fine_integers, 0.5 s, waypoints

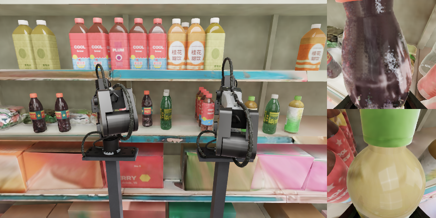R 195 -291 133, 81 -28 -52, -28 -96 7, 62. L 230 337 144, 85 39 -35, 41 -91 -3, 62. Camera -654 8 391, 96 1 -28, 1 -100 0
19528,-29135,13275,25542,-3135,14225,6248,22973,33738,14367,-23403,-4746,-16057,6163

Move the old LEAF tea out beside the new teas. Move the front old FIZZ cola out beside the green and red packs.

26469,-31477,18475,23721,1815,19606,2128,26309,42618,17955,-21276,-2379,-18935,2097
